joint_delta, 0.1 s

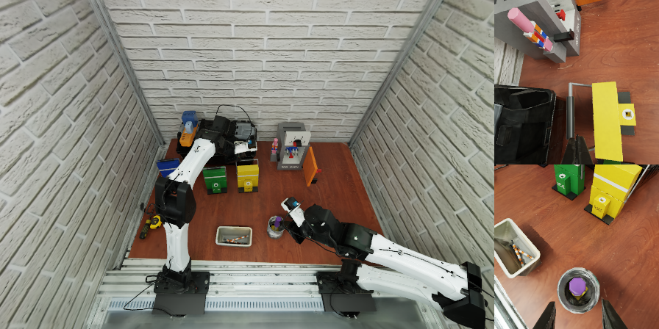R joints 59 49 38 -29 11 8, 176 -81 189, 55 54 -64, 71 -71 0, 39. L joints -17 117 112 -54 28 68, 463 81 218, 31 -58 -75, -94 -7 -34, 0. Camera -117 68 885, 62 0 -78, 0 -100 1

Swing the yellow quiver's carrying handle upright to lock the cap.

R500500500500500500499 L499526512484496496500
